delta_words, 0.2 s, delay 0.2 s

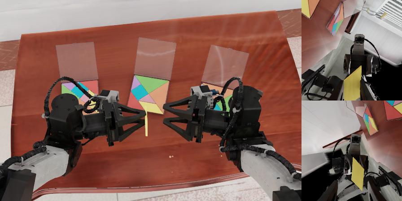R 42 705 250, -96 15 22, 4 91 -41, 47. L -24 718 245, 97 13 21, 2 -89 46, 25. Camera 858, 0 93 38, 100 0 0

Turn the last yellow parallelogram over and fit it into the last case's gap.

R left 17 up 12 near 13 ccw 2 tipleft 3 open 1 L right 5 up 16 away 8 tipaway 3 tipright 1 close 11
